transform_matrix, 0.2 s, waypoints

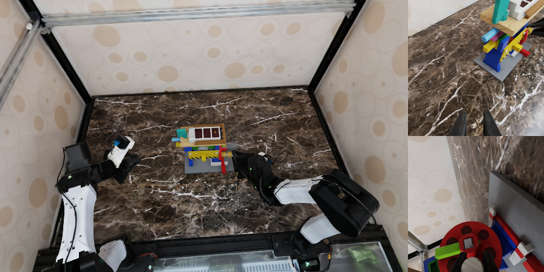R 331 -107 87, 85 35 -40, -45 6 -89, 15. L 278 253 201, 57 -63 -53, -74 -67 0, 19. Camera -113 46 927, 54 -4 -84, -7 -100 0
right matrix: 0.288 -0.449 0.846 0.331 -0.935 0.061 0.350 -0.107 -0.209 -0.892 -0.402 0.087; gripper: 0.015
left matrix: 0.355 -0.740 0.571 0.278 -0.387 -0.672 -0.631 0.253 0.851 0.003 -0.525 0.201; gripper: 0.019

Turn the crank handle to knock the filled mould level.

right matrix: 0.368 -0.452 0.812 0.324 -0.898 0.052 0.437 -0.088 -0.240 -0.890 -0.387 0.102; gripper: 0.013
left matrix: 0.355 -0.740 0.571 0.279 -0.387 -0.672 -0.631 0.252 0.851 0.003 -0.525 0.201
